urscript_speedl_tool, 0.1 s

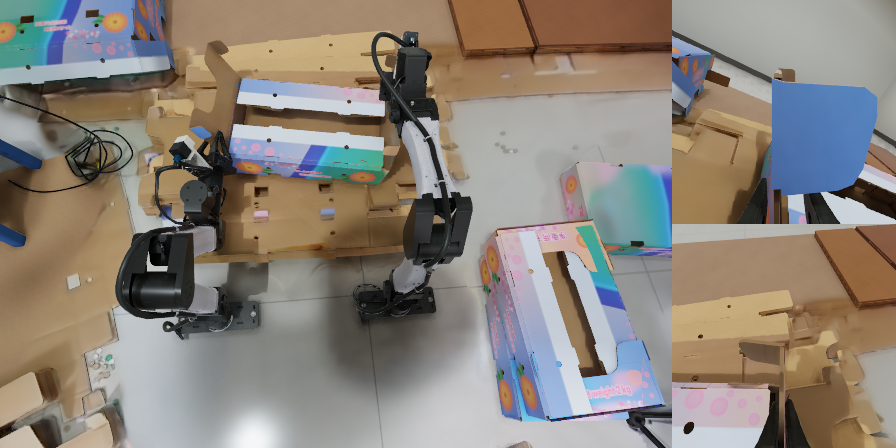R 174 729 670, 5 52 85, 100 0 -6, 3. L -269 784 524, 3 -15 99, 89 -44 -9, 24. Camera 1017, 3 93 36, 100 -3 0

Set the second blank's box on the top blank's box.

speedl(in_tool([0.000, 0.000, 0.000, 0.00, 0.00, 0.00]), a=5) # right
rq_move(255) # right
speedl(in_tool([0.000, 0.000, 0.000, 0.00, 0.00, 0.00]), a=5) # left
rq_move(191) # left
